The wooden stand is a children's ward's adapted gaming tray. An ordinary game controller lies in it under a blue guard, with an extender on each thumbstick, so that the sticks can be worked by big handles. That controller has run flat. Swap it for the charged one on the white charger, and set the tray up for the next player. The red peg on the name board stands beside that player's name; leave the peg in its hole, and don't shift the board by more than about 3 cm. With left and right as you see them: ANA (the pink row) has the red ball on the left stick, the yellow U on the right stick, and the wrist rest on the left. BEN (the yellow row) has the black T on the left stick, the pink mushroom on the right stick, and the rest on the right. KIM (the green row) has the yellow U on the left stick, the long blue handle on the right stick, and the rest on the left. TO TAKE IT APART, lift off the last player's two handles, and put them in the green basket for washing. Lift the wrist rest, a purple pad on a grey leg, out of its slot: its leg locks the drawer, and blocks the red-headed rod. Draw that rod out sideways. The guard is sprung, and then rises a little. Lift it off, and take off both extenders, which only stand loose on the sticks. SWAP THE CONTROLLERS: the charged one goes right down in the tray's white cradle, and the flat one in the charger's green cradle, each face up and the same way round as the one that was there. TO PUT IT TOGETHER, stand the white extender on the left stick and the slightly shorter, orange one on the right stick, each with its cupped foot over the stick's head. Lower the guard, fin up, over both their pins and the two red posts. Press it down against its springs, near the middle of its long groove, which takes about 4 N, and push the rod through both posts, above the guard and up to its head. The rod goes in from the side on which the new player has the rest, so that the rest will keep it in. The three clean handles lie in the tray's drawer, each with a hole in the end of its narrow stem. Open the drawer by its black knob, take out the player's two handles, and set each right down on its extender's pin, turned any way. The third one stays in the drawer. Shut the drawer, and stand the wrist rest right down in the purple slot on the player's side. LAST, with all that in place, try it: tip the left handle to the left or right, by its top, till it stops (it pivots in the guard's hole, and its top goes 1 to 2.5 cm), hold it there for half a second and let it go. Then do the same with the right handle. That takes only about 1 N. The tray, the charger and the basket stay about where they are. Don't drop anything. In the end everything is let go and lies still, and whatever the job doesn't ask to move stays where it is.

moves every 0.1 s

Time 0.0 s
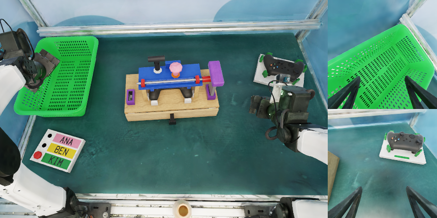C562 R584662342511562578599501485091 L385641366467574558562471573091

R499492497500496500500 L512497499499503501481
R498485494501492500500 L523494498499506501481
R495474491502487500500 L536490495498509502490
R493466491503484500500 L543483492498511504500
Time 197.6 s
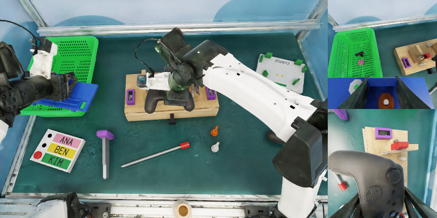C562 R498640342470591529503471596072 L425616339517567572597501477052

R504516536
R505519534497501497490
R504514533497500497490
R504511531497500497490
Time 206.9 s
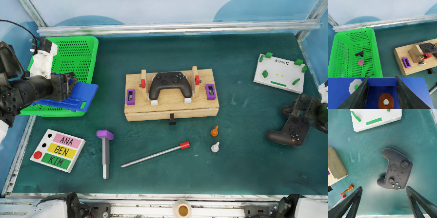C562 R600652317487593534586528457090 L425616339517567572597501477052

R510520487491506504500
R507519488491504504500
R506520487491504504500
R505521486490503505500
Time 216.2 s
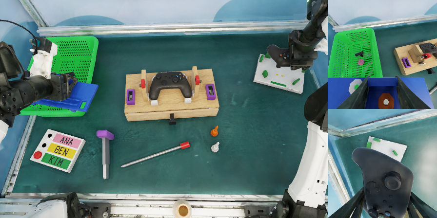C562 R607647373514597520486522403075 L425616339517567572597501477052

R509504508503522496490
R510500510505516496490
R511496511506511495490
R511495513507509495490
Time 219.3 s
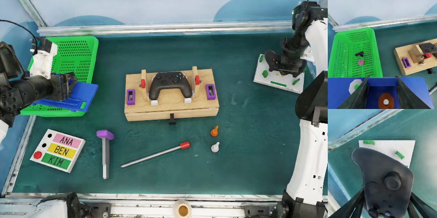C562 R609660379519597517468523408075 L425616339517567572597501477052

R508481503504501496490
R508483503504501496490
R507483503504501497490
R507484502504501497490
R507484502504501497490
R507484503504501497490
R507484502504501497490
R507484502504501497490
R507484503504501497490
R507484503504501497490
R507484503504501497490
R506484503504501497490
R506484503504501497490
R506484503504501497490
R506484503504501497490
R505484503504501497490
R505484503504501497490
R505484503504501498490
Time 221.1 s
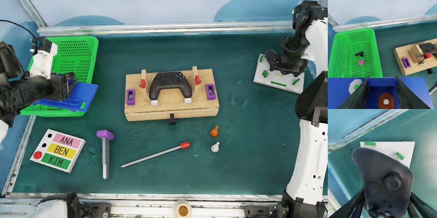C562 R610660379521596517468523408074 L425616339517567572597501477052

R505484503504501498490
R505484503504501498490
R504485503504500498490
R504485503504500498490
R504485503504501498490
R504485503504501498490
R504485503504501498490
R505485502504501498490
R505485502504500498490
R504485502504500498490
R504485503504500498490
R504485503504501498490
R504485502504501498490
R504485502504501498490
R504485502504500498490
R504485502504500498490
R504485502503500498490
R504485502504501498490
R504485502504501498490
R504485502503501498490
R504485502503501498490
R506488503503501498490
R508494504503501497490
R507500503502501498490
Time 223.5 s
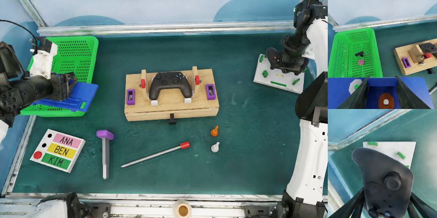C562 R610658379521596519468525408074 L425616339517567572597501477052

R507504503502501498490
R507508502502501498490
R506508502502501498490
R507503504503501497490
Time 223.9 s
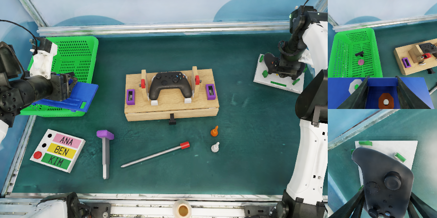C562 R610664378521597516468522408074 L425616339517567572597501477052

R507497506505501497490
R506494505505501498490
R505495503504501498490
R504492504505501498490
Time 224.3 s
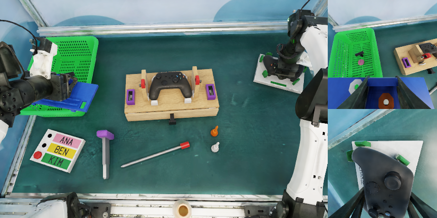C562 R610668379522596516468522408074 L425616339517567572597501477052

R504491504505501498490
R504493503505501498490
R504496503504500498490
R504498502503500499490
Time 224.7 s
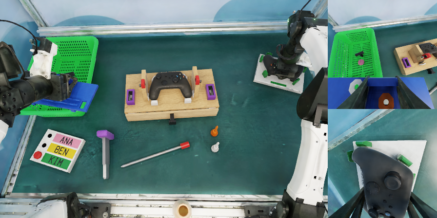C562 R611668380522596518468525409074 L425616339517567572597501477052

R504497502
R503497500
R503497500
R503497500
R503497500
R503497500
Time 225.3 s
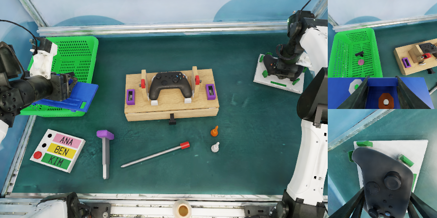C562 R611668380523596519468525409074 L425616339517567572597501477052

R503497500
R503497500
R502497500
R502497500
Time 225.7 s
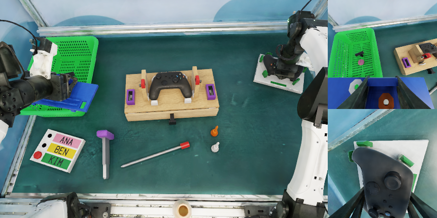C562 R611668380523596519468526409074 L425616339517567572597501477052

R502497500
R502497500
R502497500
R502497500
R502497500
R502497500
R502497500
R502497500
R502497500
R502497500
R502497500
R502497500
R502497500
R502497500
R501497500
R501497501501501499518
R501497501501501499518
R501497501501501499513
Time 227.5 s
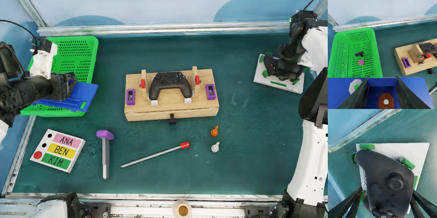C562 R613668380523595520468527409090 L425616339517567572597501477052

R497499499
R494501498
R494503497
R494503497
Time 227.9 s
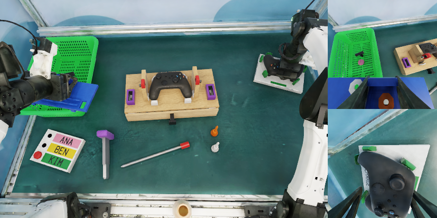C562 R613667380524595521467528410090 L425616339517567572597501477052

R493503497
R491492497
R488481496498499500500
R486466494
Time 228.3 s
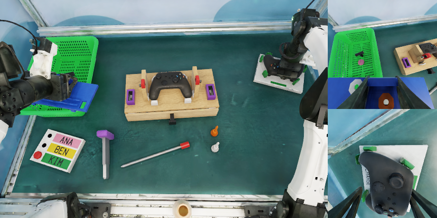C562 R613665380524595521467528410090 L425616339517567572597501477052

R485454492498498500500
R482459482499491499492
R476472470498483498492
R471490459495476497484
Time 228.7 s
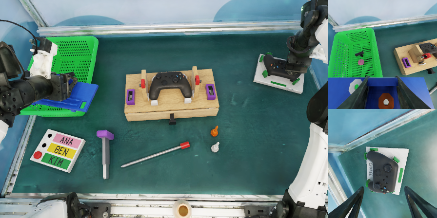C562 R611652372524595522474528407081 L425616339517567572597501477052

R469495469499472496484
R469499478502470496484
R468502480502469497484
R469501481503468497484
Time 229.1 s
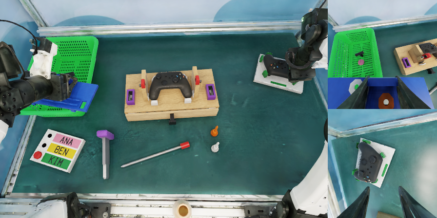C562 R605650360522594527500527404056 L425616339517567572597501477052

R469500480503468497484
R468499479502468497486
R468499479502468498492
R467500478501468498500
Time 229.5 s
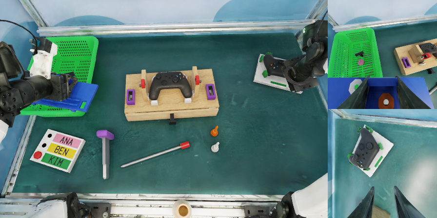C562 R599648350518592535528529409039 L425616339517567572597501477052

R468502476501468498500
R467503475501468498500
R466503475501468498500
R464504476501468497500
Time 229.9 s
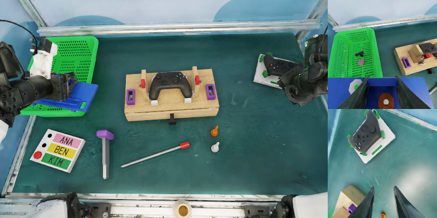C562 R592647339512591540553528420039 L425616339517567572597501477052

R463504476501468497500
R462506476501468497500
R463506476501468497500
R462507476501468497500
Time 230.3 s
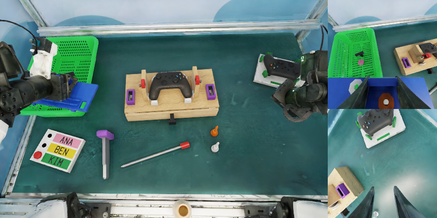C562 R584646330505589545575526440039 L425616339517567572597501477052

R462507476501469497500
R462507475502469497500
R463507475502469497500
R463507474502469497500
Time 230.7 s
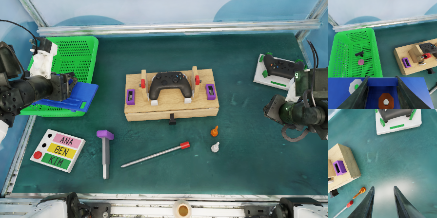C562 R576646320498587549591523464039 L425616339517567572597501477052

R462506474501469497500
R462507473501470496500
R463508471501470496500
R463511469500470496500
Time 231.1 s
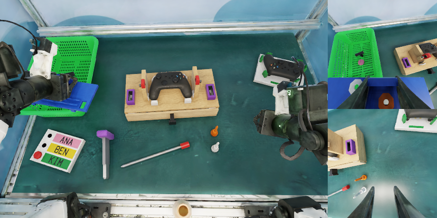C562 R567646313489584553598518493039 L425616339517567572597501477052

R463512469499471496500
R461514472499471496500
R460516474499472495500
R460517476500473495500
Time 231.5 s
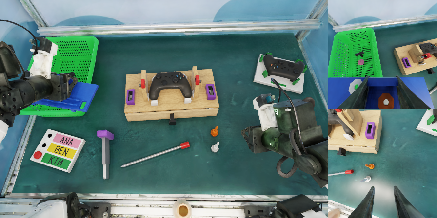C562 R556648305478583552597512522039 L425616339517567572597501477052

R462516481501475495500
R472512489502482497500
R475509493502485497500
R477507494502487498500
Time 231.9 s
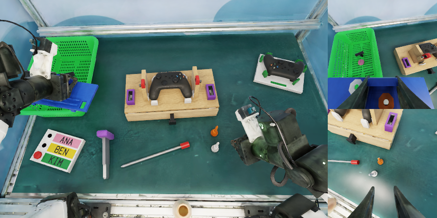C562 R549650300472582549591507540039 L425616339517567572597501477052

R476507493502487498500
R480508494501488498500
R483507495500490499500
R484506496500492499500
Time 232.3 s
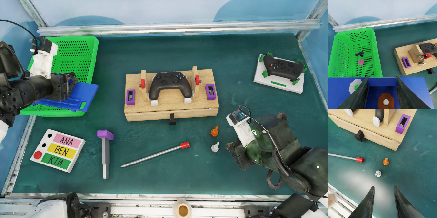C562 R545651299469581549587503550039 L425616339517567572597501477052

R483507495500492499500
R483508494499492499500
R484508495499492499500
R486507496499493499500
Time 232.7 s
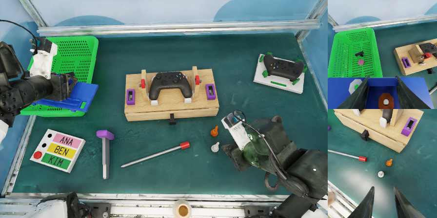C562 R542652298467581549584501555039 L425616339517567572597501477052

R489507497498495499500
R491507497498496499500
R492507497497497500500
R491507497497497500500
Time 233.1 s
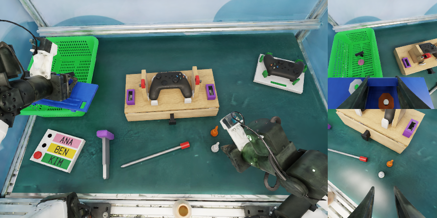C562 R542652298466580549583500556039 L425616339517567572597501477052

R491507497497497500500
R491507497497497500500
R491507497496497500500
R492508497496497500500
R492507496496497500500
R492507496497498500500
R492507497496498500500
R492507497496498500500
R492507497496498500500
R491507497496498500500
R491507497496498500500
R492506497497498500500
R491505497497498501500
R491506497497498501500
R491507497496497500500
R491507496496497500500
R491507496496498500500
R491506496496498500500
R492507497496498500500
